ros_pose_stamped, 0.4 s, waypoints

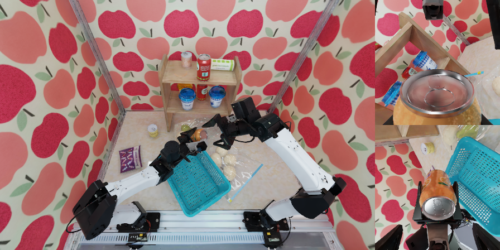R 272 -29 340, 26 70 -66, -43 -53 -73, 93. L 312 18 281, 75 -66 -2, -45 -49 -74, 67. Camera -118 68 878, 64 0 -77, 0 -100 0
right_pose: {position: {x: 0.2719, y: -0.0290, z: 0.3400}, orientation: {x: -0.873, y: 0.261, z: -0.029, w: 0.412}}
right_gripper: {position: 0.0934}
left_pose: {position: {x: 0.3115, y: 0.0178, z: 0.2808}, orientation: {x: -0.507, y: 0.502, z: -0.699, w: 0.041}}
left_gripper: {position: 0.0666}

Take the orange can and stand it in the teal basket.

right_pose: {position: {x: 0.2860, y: 0.0090, z: 0.3020}, orientation: {x: -0.869, y: 0.274, z: -0.030, w: 0.411}}
left_pose: {position: {x: 0.3115, y: 0.0178, z: 0.2788}, orientation: {x: -0.513, y: 0.500, z: -0.697, w: 0.043}}
left_gripper: {position: 0.0503}
